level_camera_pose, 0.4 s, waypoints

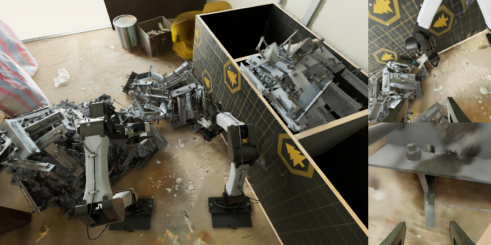R 154 940 536, -13 98 12, 77 2 63, 54. L -125 625 380, 86 41 31, 13 42 -90, 47. Camera 964, 1 83 56, 100 -1 0
R538735384487598512577502563054 L469656345586541531513542410047

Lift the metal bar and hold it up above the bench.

R538739384487598513577502564053
